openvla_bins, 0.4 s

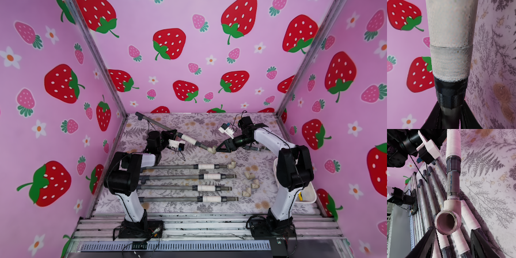R 139 106 875, -84 39 38, 39 -5 92, 47. L -110 23 977, 50 -48 72, -12 79 61, 22. Camera 894, -2 -64 -77

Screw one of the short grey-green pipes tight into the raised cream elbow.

143 123 126 113 147 143 103 126 117 128 137 137 120 0
